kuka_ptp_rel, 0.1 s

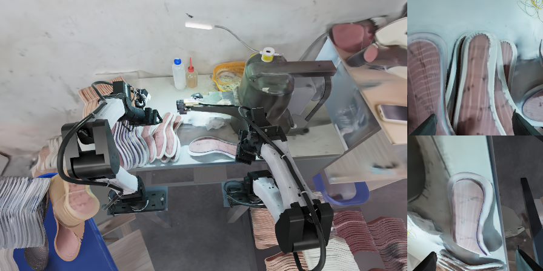R joints 4 45 33 -61 -10 109, 156 -178 100, 29 20 -94, -94 25 -23, 75. L joints 4 87 54 -41 27 9, 314 167 97, 29 -42 -86, -20 -90 38, 71. Camera -187 -16 838, 49 -3 -87, -7 -100 0

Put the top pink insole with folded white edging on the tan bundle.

R: GRIP(76.3)
L: PTP_REL {A1 -1.08, A2 0.95, A3 -1.18, A4 3.60, A5 -0.08, A6 -0.12}
L: GRIP(69.5)
